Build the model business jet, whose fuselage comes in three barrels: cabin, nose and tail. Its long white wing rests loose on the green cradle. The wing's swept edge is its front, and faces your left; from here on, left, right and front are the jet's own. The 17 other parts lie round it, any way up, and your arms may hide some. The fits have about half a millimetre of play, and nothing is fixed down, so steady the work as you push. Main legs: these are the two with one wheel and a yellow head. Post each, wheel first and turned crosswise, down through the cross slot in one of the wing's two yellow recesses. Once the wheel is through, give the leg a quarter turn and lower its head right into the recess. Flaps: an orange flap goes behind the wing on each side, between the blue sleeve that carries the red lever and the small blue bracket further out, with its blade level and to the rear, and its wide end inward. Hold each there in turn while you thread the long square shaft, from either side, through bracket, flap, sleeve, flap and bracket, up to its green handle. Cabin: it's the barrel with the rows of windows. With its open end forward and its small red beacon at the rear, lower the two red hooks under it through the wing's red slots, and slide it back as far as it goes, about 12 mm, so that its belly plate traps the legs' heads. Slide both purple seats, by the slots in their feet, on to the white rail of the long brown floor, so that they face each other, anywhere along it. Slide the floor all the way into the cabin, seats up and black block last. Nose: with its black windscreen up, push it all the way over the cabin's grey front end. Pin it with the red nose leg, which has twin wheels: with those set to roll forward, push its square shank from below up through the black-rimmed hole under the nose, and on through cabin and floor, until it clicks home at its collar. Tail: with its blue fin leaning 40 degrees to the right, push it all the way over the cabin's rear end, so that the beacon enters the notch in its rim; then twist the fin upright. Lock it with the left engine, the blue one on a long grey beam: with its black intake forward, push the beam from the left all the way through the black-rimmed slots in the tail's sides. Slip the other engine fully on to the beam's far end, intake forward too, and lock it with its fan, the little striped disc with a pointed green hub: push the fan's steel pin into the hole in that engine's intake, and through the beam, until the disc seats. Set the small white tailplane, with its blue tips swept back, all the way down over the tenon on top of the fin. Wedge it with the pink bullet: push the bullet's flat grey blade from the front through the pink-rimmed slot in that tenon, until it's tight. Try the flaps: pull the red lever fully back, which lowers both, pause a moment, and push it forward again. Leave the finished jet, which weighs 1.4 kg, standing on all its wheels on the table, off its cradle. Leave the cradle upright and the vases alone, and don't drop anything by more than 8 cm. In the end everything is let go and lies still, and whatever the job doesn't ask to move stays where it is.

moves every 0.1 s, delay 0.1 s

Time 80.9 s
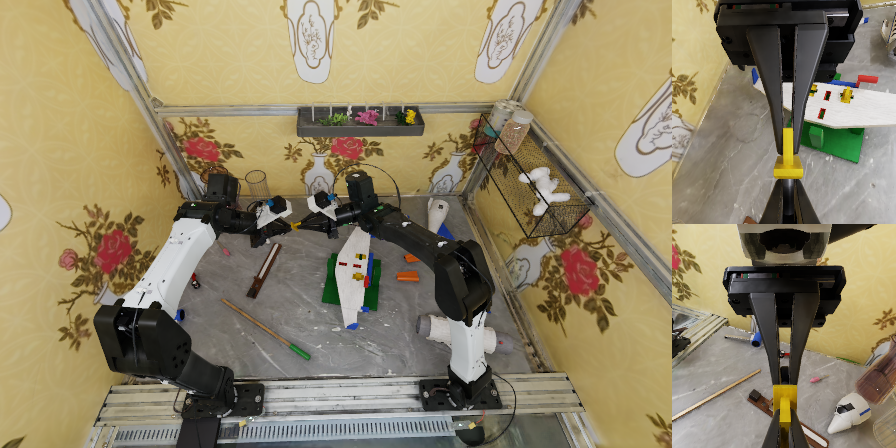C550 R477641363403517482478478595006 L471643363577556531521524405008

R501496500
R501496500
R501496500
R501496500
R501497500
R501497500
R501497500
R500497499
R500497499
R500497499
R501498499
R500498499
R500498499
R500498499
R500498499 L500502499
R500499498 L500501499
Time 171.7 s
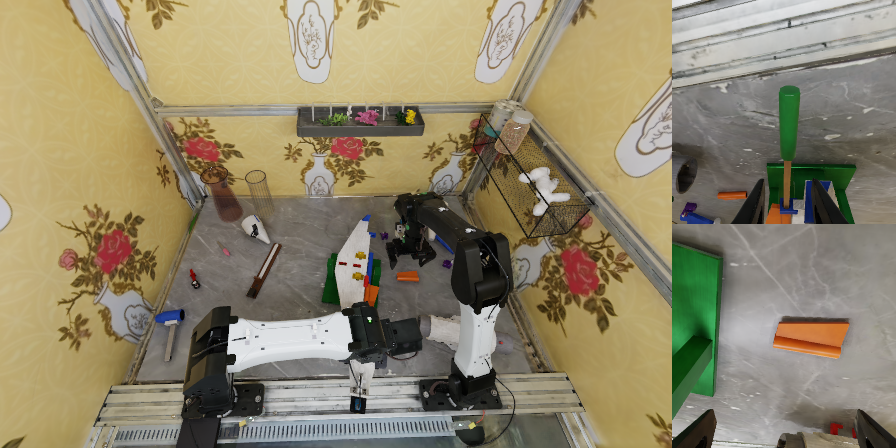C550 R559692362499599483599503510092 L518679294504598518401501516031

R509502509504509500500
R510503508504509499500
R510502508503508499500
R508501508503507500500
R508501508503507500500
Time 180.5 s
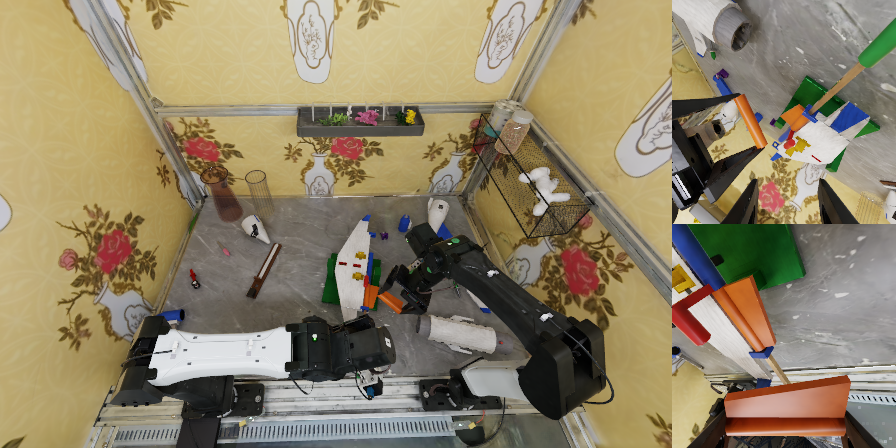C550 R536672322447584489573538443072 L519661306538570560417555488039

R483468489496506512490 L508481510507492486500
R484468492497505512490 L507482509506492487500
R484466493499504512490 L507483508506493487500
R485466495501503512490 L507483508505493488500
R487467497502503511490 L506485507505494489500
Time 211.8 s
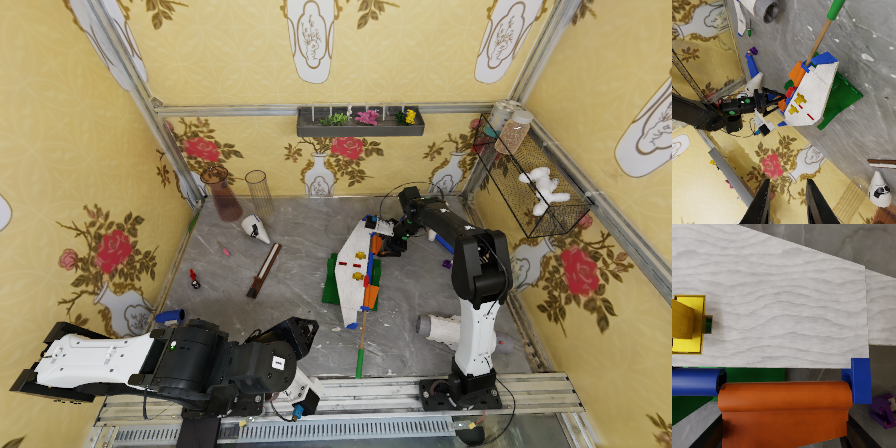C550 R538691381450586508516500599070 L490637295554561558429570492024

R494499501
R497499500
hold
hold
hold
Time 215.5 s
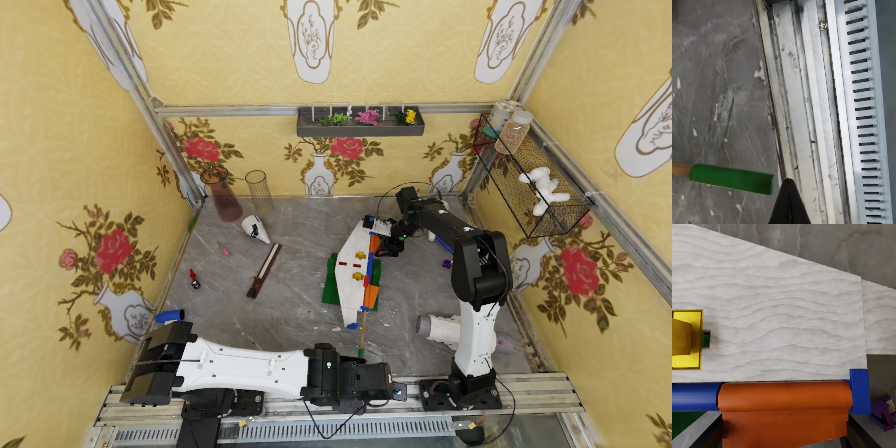C550 R537691381450586510518498598070 L517687278532594515487520403000

L493516502498498504500
L492512502498498504500
L491512502498498504500
L490512502498498505500
L490512502498498505500
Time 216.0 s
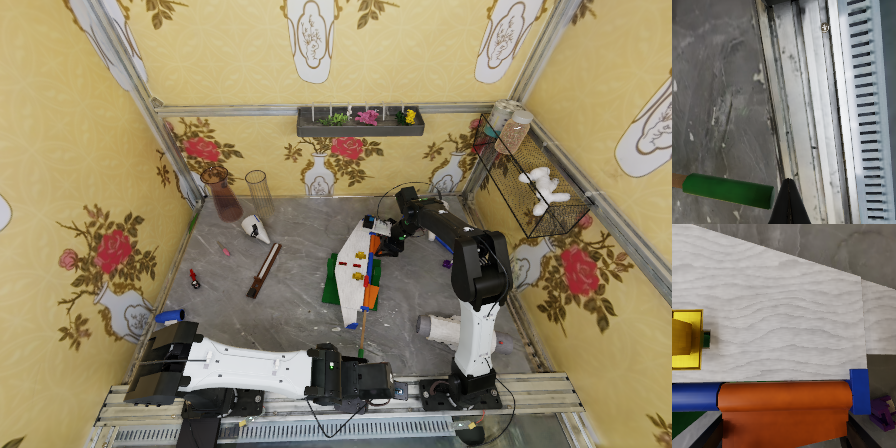C550 R537691381450586510518498598070 L518688279532594514487519403000

L491510503498499504500
L494507504499499503500
L496504505
L499501506
L500500506
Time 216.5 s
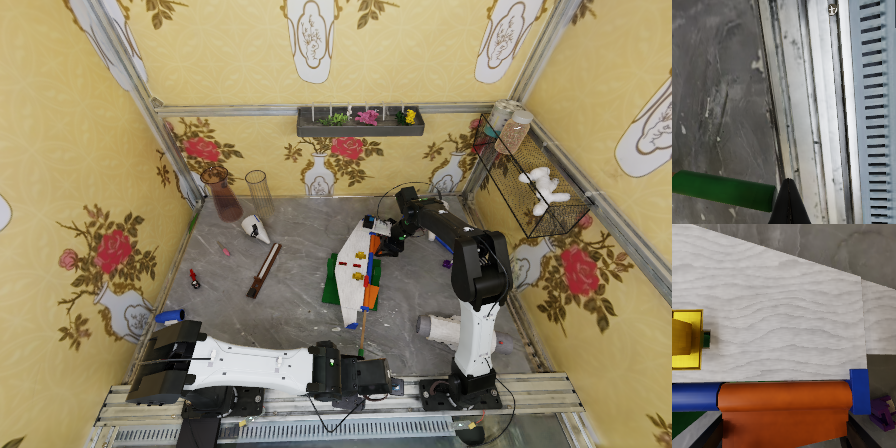C550 R537691381450586510518498598070 L516691280529595513489517402000

L500500506
L501500506
L501500507
L502500510
L503499513
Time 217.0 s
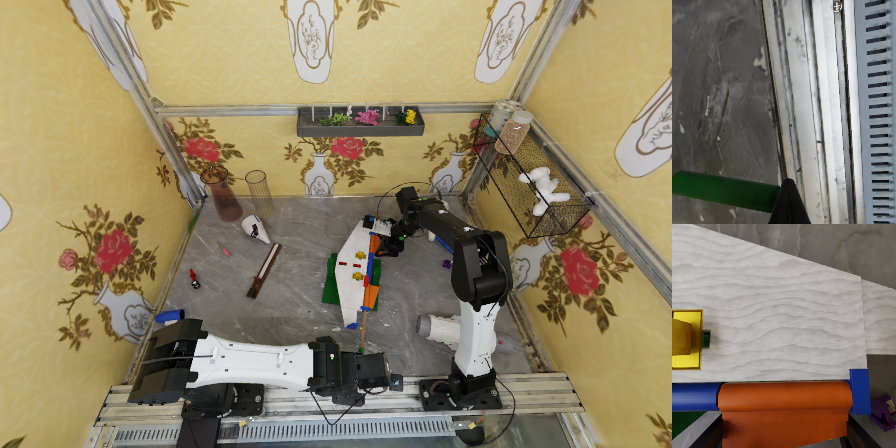C550 R537691381450586510518498598070 L516691282528595512490515402000

L504498514
L505497515
L507496514502502499500
L508495513502503499500
L509494511502503498500
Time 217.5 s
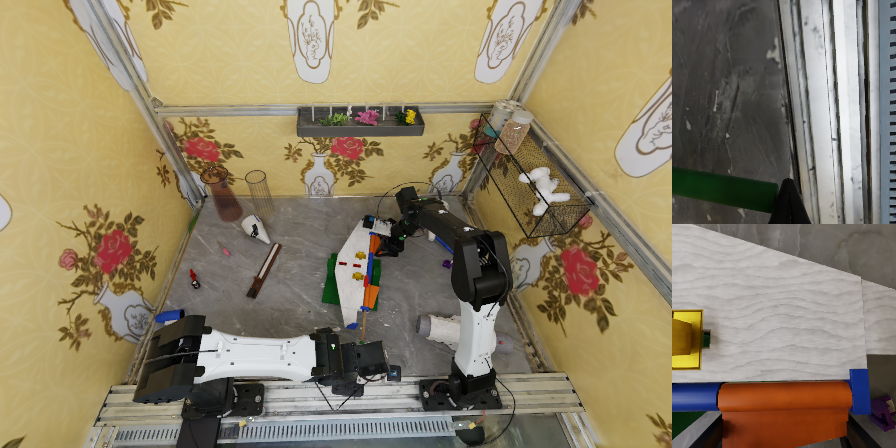C550 R537691381450586510518498598070 L515693286526596512490515402000

L509492510502503497500
L509491511502502497500
L510491512503502497500
L510491510503502497500
L509492506503502497500
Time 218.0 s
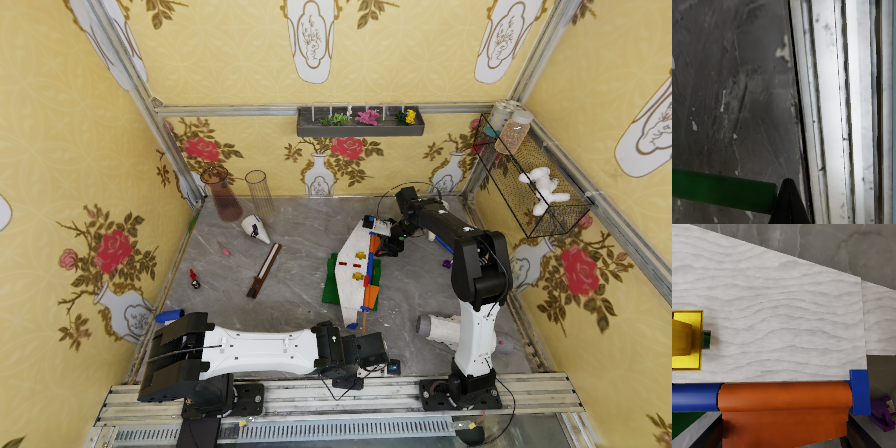C550 R537691381450586510518498598070 L515693289526596511489514402000

L509492505503502497500
L509492505503501497500
L509492505503501497500
L509492505503501497500
L508493504502501497500
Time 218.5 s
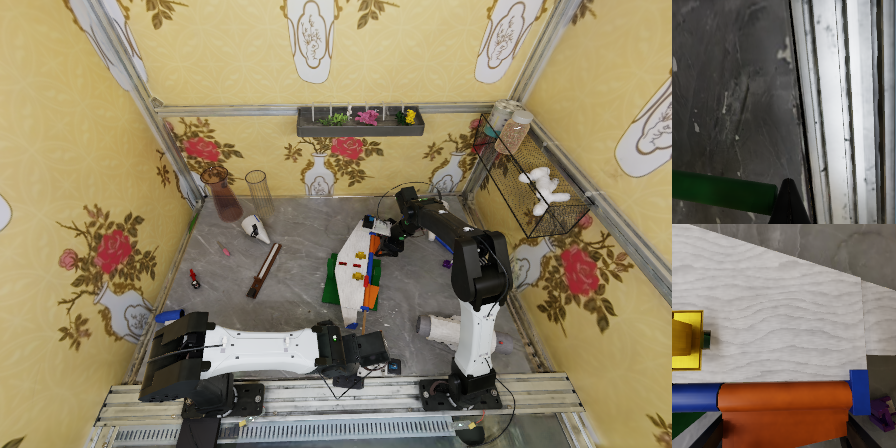C550 R537691381450586510518498598070 L516692289527596511488514402000

L506494504
L503497503
L501498502
hold
hold
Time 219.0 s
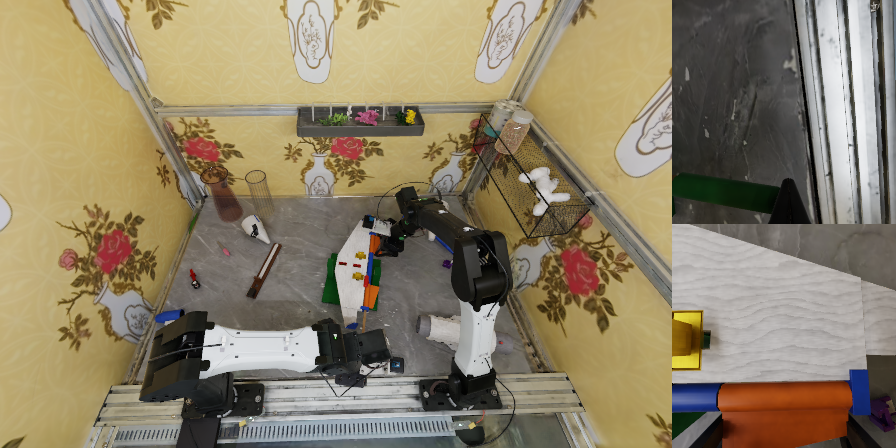C550 R537691381450586510518498598070 L518691290529595512488516402000

hold
R500500500500500500518 L501500507
R500500501500500500518 L502500514
R500500501500500500511 L504500520
L504501524
R507490500 L505500530503499500500
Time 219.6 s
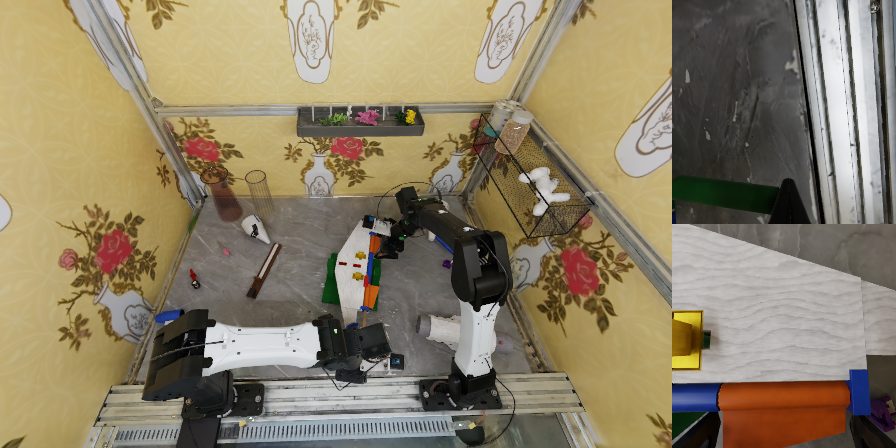C550 R537691381450586510518498598087 L518691294529595511488515402000

R512483499 L504501524
R512481499 L503501512
R514477499 L502501509
R513476498 L502502507
R511475497 L502502508
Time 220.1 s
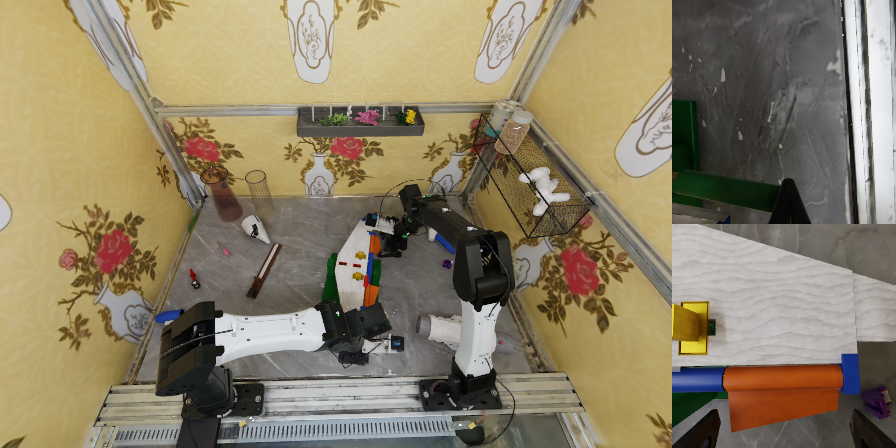C550 R540688381451586509518500598087 L520691302529595514489517402000

R510476497 L501502506
R508481497 L501502503
R506485498 L501501502
R504489499 L502501503499501501500
R503490499 L501501503
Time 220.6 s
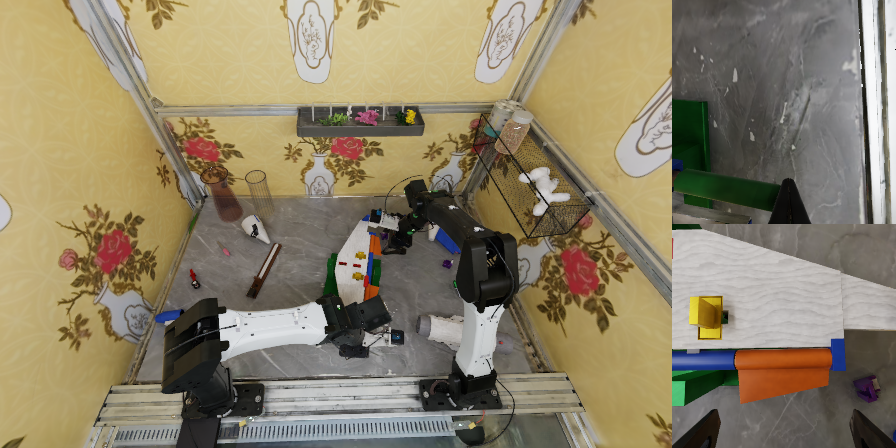C550 R542684380450586509518500598087 L520690305529595514489518402000

R503490500 L501502503
R503490501 L500502504499500501500
R503491501 L500502503
R502493501 L499502502
R501497500 L499502502
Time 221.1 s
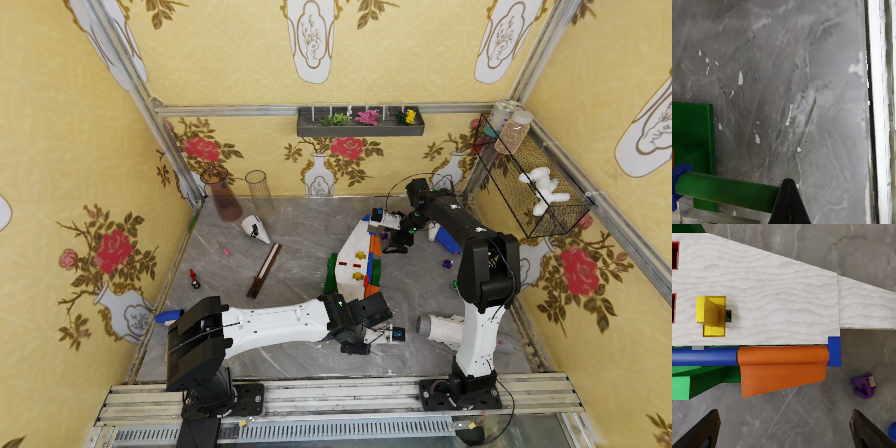C550 R543681380450586511518498598087 L521690307529595514488518402000

L499502502
L499502502
L499502502
L499502502
L499501502
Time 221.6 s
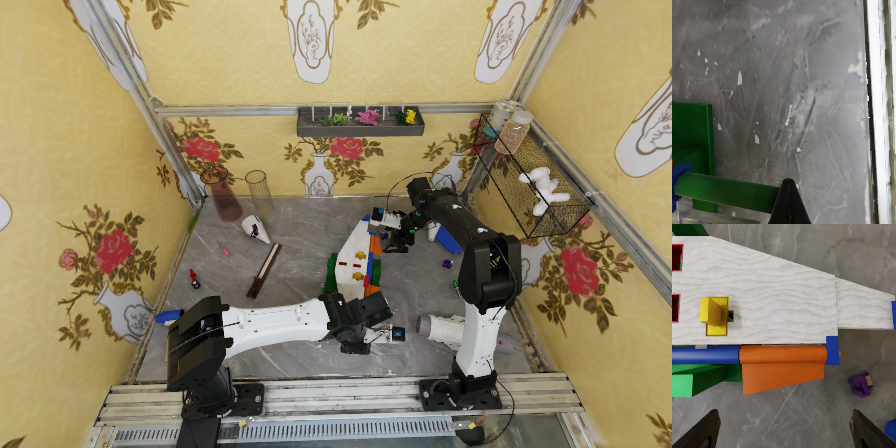C550 R543681380450586511517498598087 L521691307529595513488517402000

L499501502
L499500502
L500500502
hold
L499500502
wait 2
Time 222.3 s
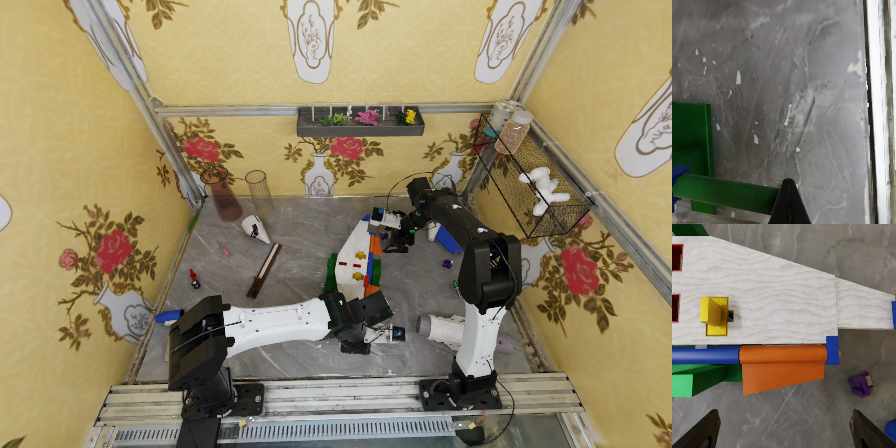C550 R543681380450586511517498598087 L521691307528595513488517402000

L501499502501499501500
L502498502502499502500
L502498502
L502498502
L502498502
L502498502
L502498503
L502498502
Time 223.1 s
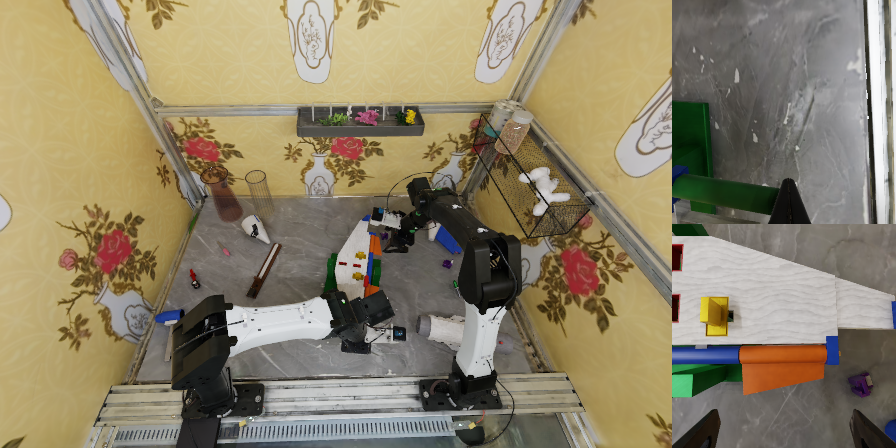C550 R543681380450586511517498598087 L521691307526596512488516402000

L502498502
L502498502
L502498502
L502498502
L502498502
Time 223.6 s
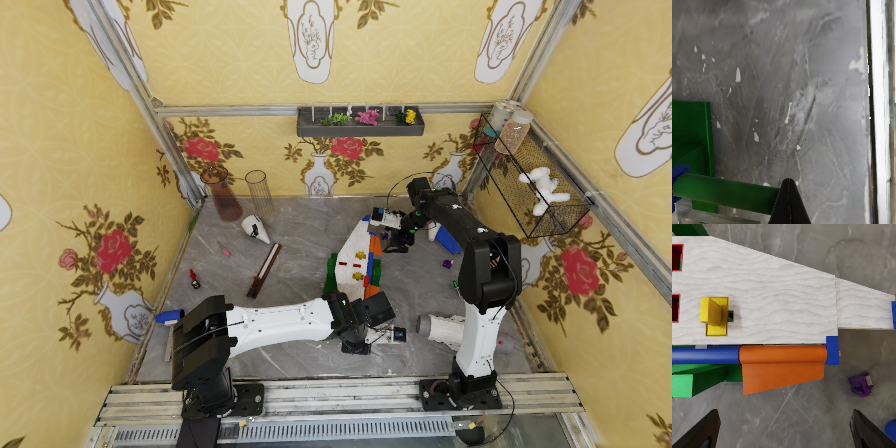C550 R543681380450586510517498598087 L521691307526596514488517402000

L502498502
L502498502
L501497505501499497500
L501497508501499496500
L501497508501499496500
L501497507501499496500
L501497507501499496500
L501497507501499496500
L501497507501499496500
L501497507501499496500
L501497507501499496500
L501497507501499496500
L501497507501499496500
L501497507501499496500
L501497507501499496500
L501497507502499496500
L501497507502499496500
L501497507501499496500
L501496508502499496500
L502495509502499495500
L502495509502499495500
L502495509502499495500
L502495509502499495500
L502495509502499495500
L502495509502499495500
L502496509502498495500
L502496509502499495500
L502495509502499496500
L502495509502499496500
L502495509502499496500
L502495509502498496500
L502495509502499496500
L502495509502499496500
R509498488498500498492 L499493502501500497500
R518497475497501495492 L497491494500500497500
R526495464496501492495 L494489487498501498500
R523492464496500492500 L494489486
R524487464498499492500 L491483483
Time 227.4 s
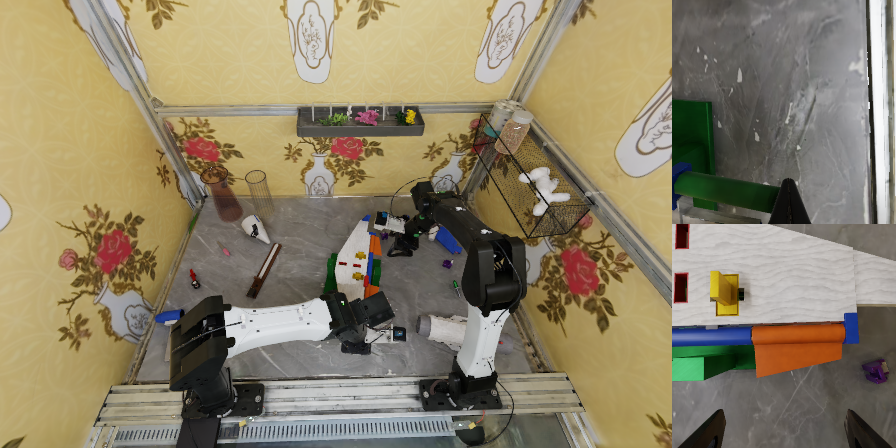C550 R548682374453588507519502598080 L521689307528595514489518402000

R526490461498499491500 L488478480498502500500
R531495453496499489500 L485474477497502501500
R526495460496499490500 L485478476495503502500
R526495461496498490500 L485489473492504503500
R527497459496498490500 L485500471490505505500
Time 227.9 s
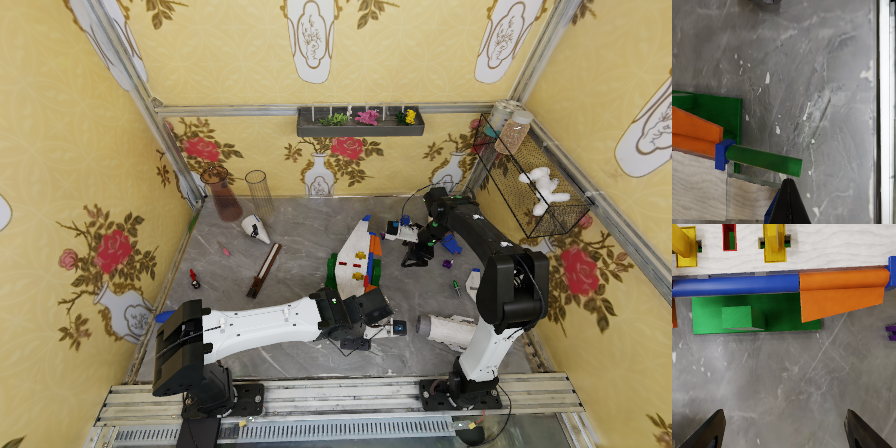C550 R556679364460592506520502598080 L520680309532592523494527404000

R531500452495499489500 L485506470489506506500
R526498459496499490500 L486506470488506506500
R526498460496498490500 L487506470488506506500
R527500458495498490500 L487506470488506506500
R531503451493498489500 L489504472489506504500
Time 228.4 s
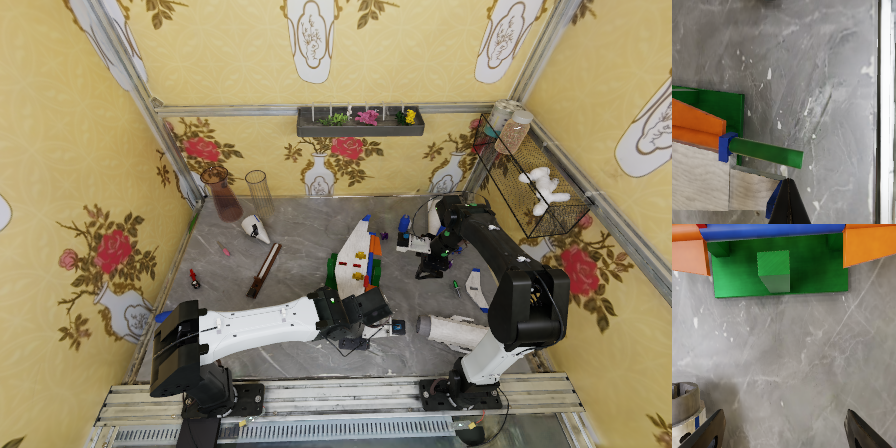C550 R566679352469595502521504598080 L519681308529593522493525404000

R525502458494498490500 L492503477490505503500
R525502458495498490500 L494502483492503502500
R526504456494498490500 L496503489494502501500
R531506450493498489500 L498503493496501501500
R525504458494497491500 L500502497
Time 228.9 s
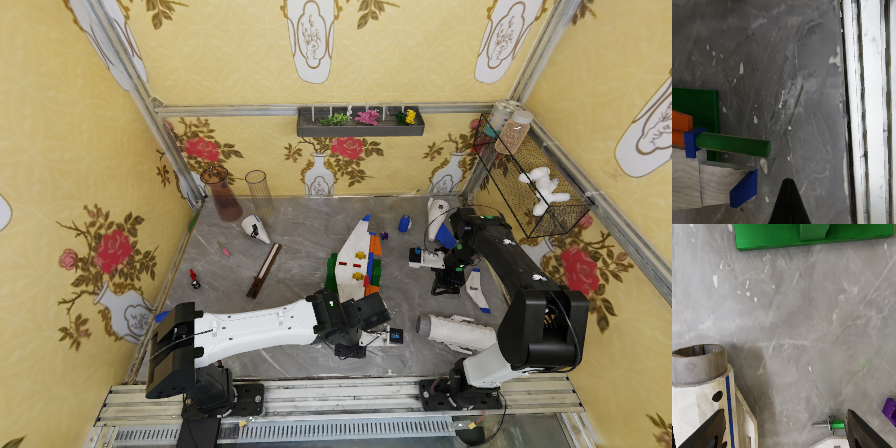C550 R576681339478598498523507597080 L517681302528595513489517402000

R524505458494497490500 L500502499
R525507456493497490500
R528509451493497489500
R524506457493497491500
R520506461494496491500
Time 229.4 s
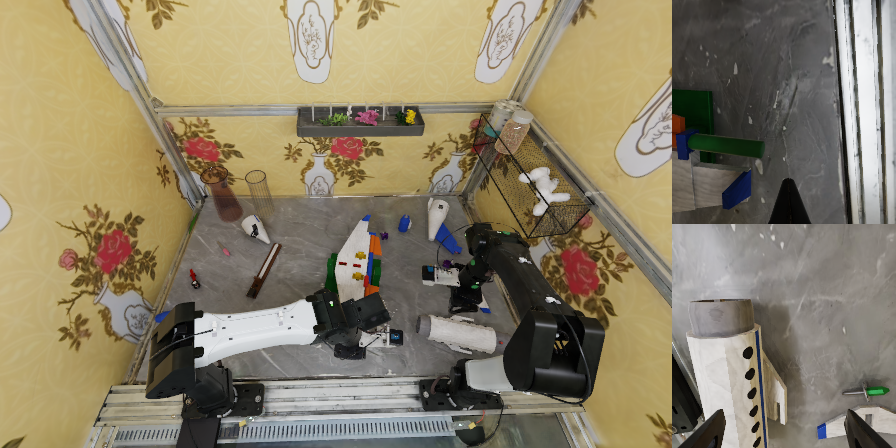C550 R585683328487599495524508597080 L517681301528595512488516402000

R517506465494496492500
R516507466493497493500
R515505469494497494500
R512505472494497495500
R509504474494497495500
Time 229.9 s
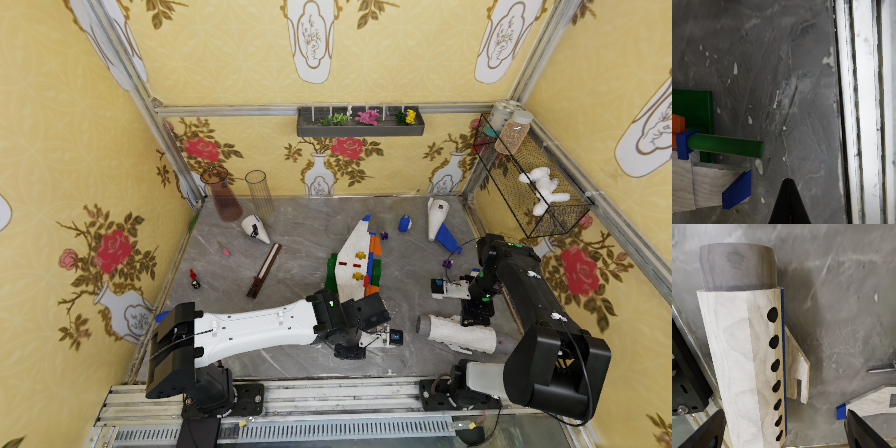C550 R591685321493599492524509597080 L517681301528595512488516402000

R507504476495497496500
R507503477495497496500
R507503476495497496500
R506503477495497496500
R504503479495497497500
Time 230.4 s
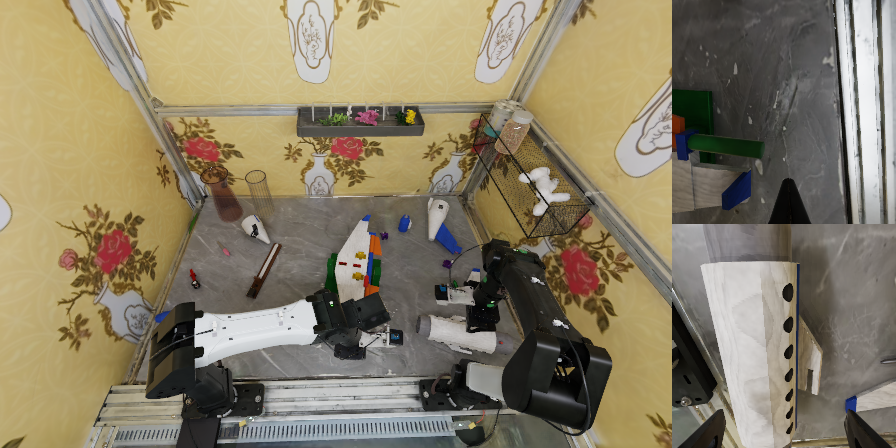C550 R594686318496600492524509597080 L517681301528595512488516402000

R503502481495498497500
R502502483495498498500
R501501484495498498500
R500501484495498498500
R500501484495498498500
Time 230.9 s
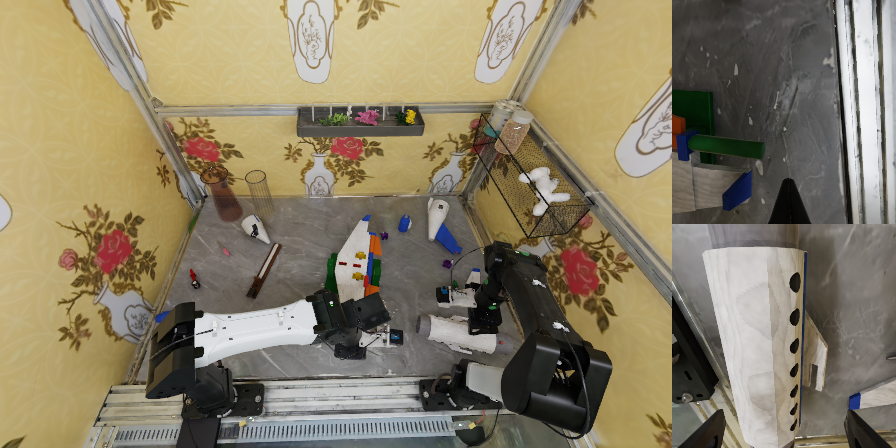C550 R594686316497600491524510597080 L517681301528595512488516402000

R499501486496498499500
R500500490497499499500
R500500495
R500500498
hold
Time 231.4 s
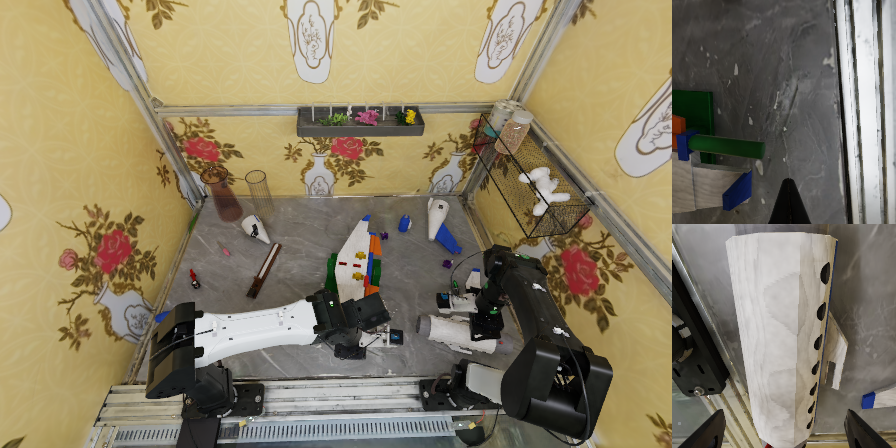C550 R595686313499599487523513597080 L517681301528595512488516402000

hold
hold
R499512499
R499521498501499501500
R499523499
R501520505504499500500
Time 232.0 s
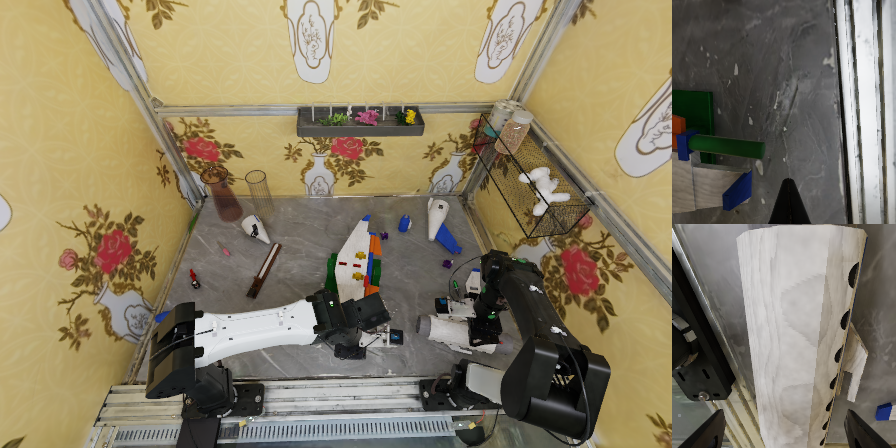C550 R594692309497598483521518596080 L517681301528595512488516402000

R502517510506500499500
R502516509505500499500
R502513508505500499500
R501511507504500500500
R501511505
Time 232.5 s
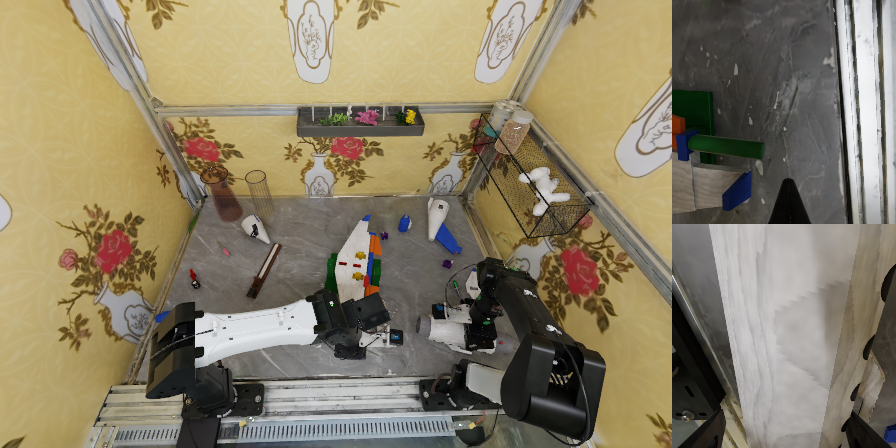C550 R594697310498599486521515597080 L517681301528595512488516402000

R501510505
R501510505
R501509505
R501507505
R501504506
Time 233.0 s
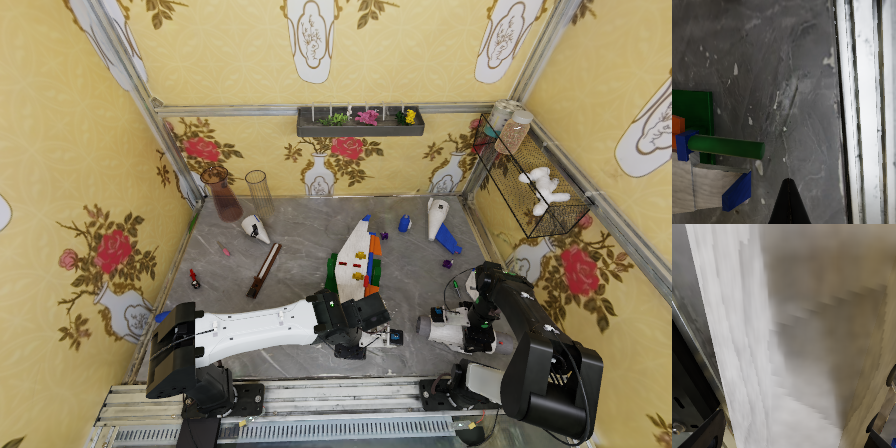C550 R594700309498599486521514597080 L517681301528595512488516402000

R501503506
R501502506
R500502505
R500502505
R500502505501501500474
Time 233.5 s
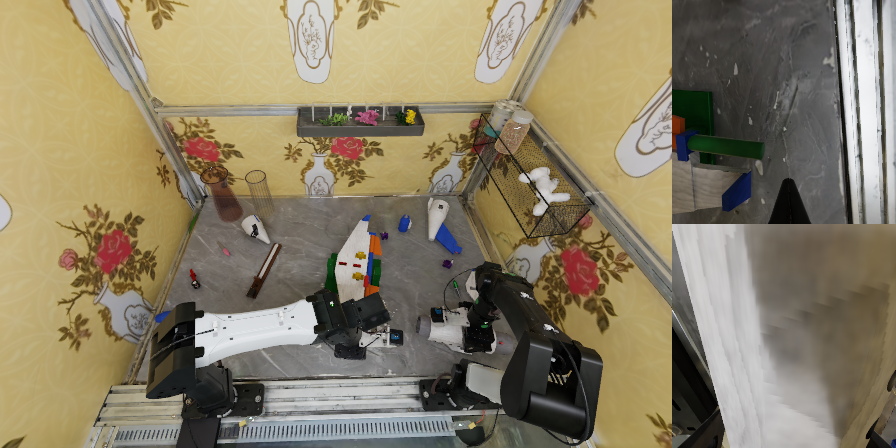C550 R594701310499599487521513597080 L517681301528595512488516402000

R500501504501501501474
R499500502500501501486
R499500502500501501487
R499500501500501501487
hold
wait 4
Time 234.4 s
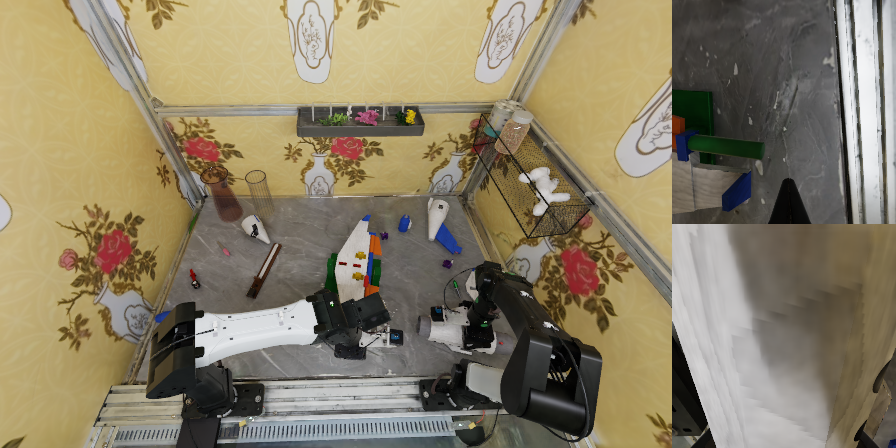C550 R594701311498599487521513597068 L517681301528595512488516402000

hold
R499488501
R498475502
R491472514501504500490
R486471526500508500490
R482478529499510500490
R480484530499514500490
R481487528499515499490
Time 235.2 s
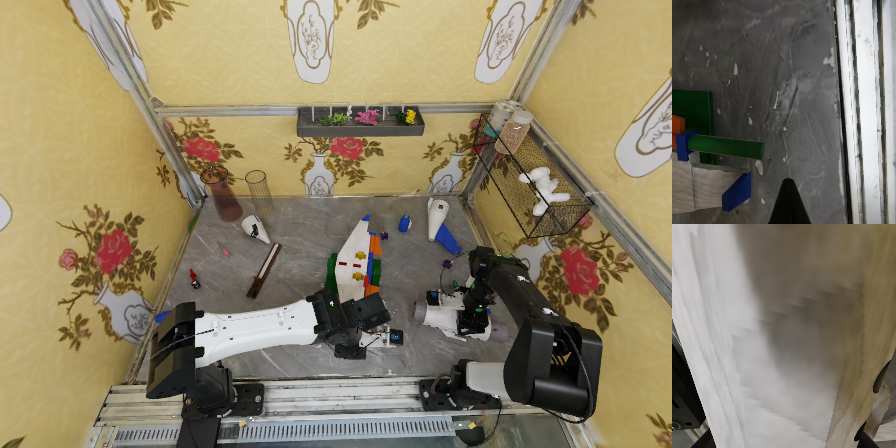C550 R589695320496599487528513595068 L517681301528595512488516402000

R483487527500515499490
R485488524500513499490
R489489518501511499490
R493495511501507499490
R496499507502505499490
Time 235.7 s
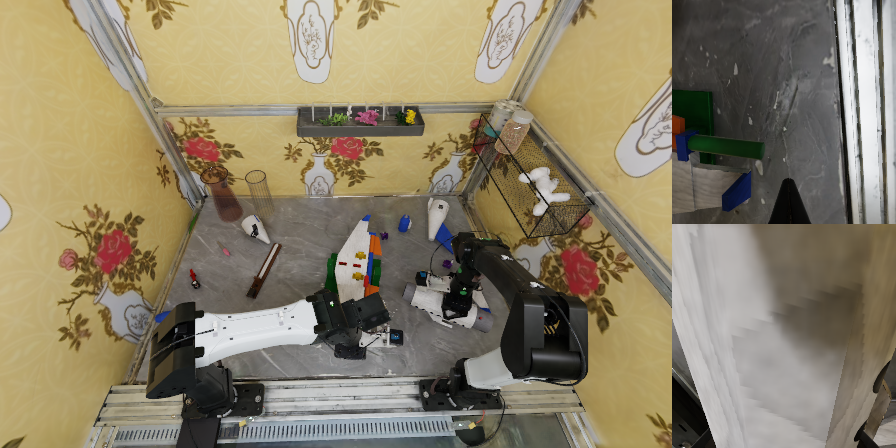C550 R584694328494599486541515590068 L517681301528595512488516402000

R498502506502502499490
R498503505
R497505503
R497506501
R497506501
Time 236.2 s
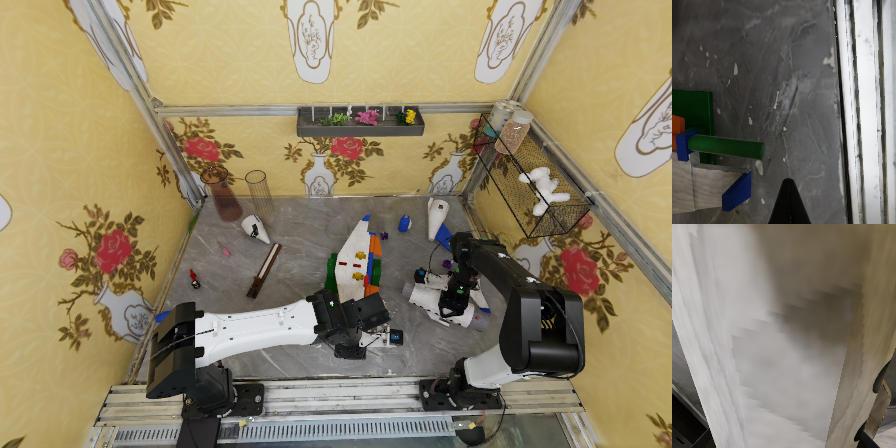C550 R583697330493599487544515589068 L517681301528595512488516402000

R498504501501500499490
R498501501
R498498501
R498497500
R498497499
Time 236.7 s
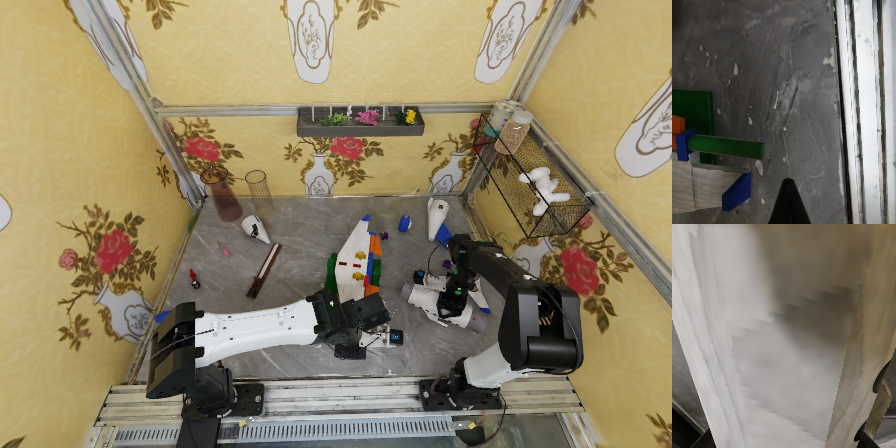C550 R583699331493599487545514588068 L517681301528595512488516402000

R498497499
R498497499
R500497499
R501497499
R501497499
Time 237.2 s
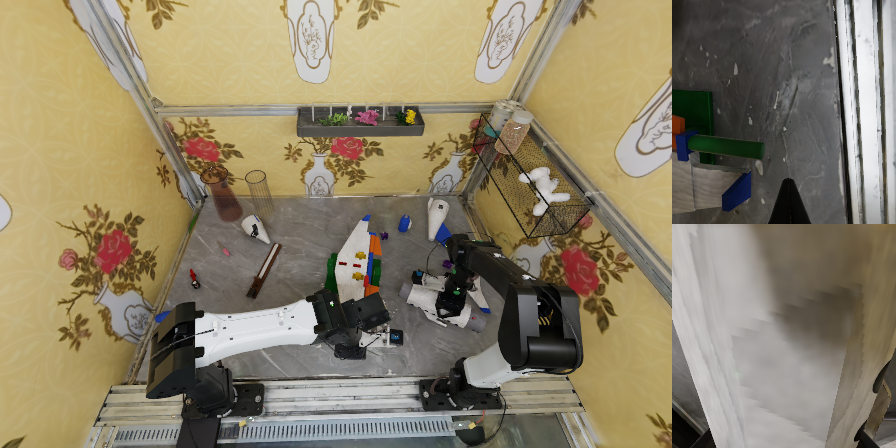C550 R583699331494599487544514589068 L517681301528595512488516402000

R501497499
R501497499
R501497499
R501498499
hold
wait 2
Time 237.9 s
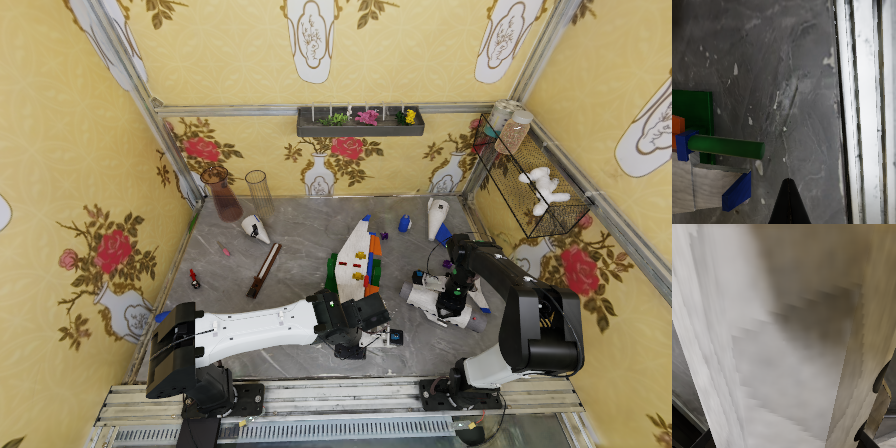C550 R583698330494599487544514589068 L517681301528595512488516402000

hold
R501503501
R501506501
R501506501
R501509501500499499490
R501511502
R501511502
R500510502
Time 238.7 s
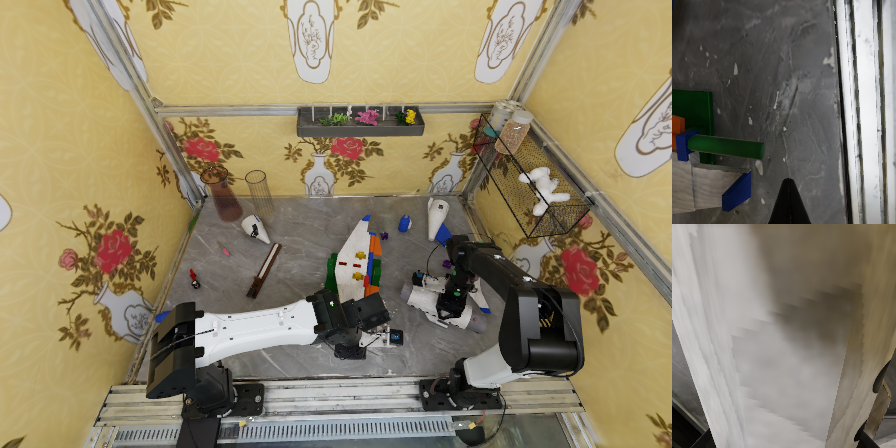C550 R583699330495599487544514589068 L517681301528595512488516402000

R500508503
R500507503
R500506503
R500506502
R500506501
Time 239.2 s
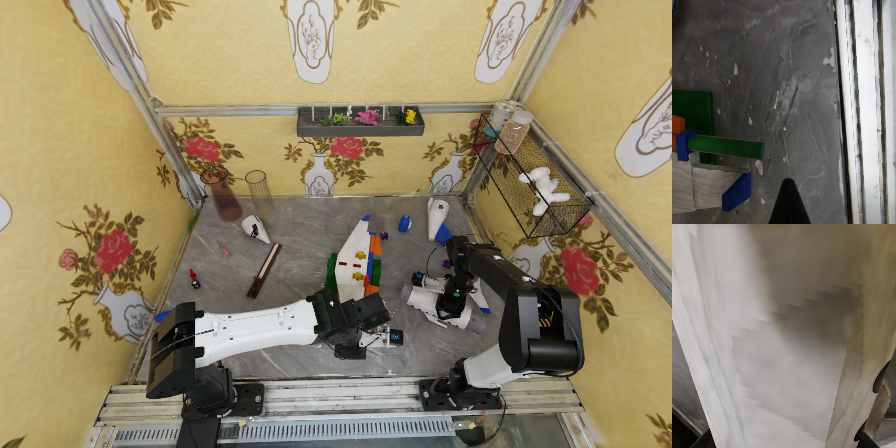C550 R583700330495599488544513589068 L517681301528595512488516402000

R500505500
R500503500
hold
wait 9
R500502500500500500514
R500502500500500500507
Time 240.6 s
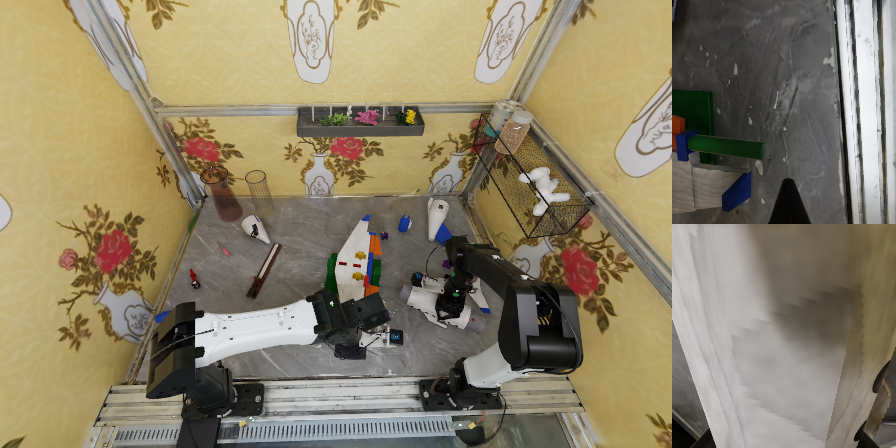C550 R583701330495599488544513589070 L517681301528595512488516402000

hold
R500498500
R501494500
R501492500
R501489500
R502486501
R502483501
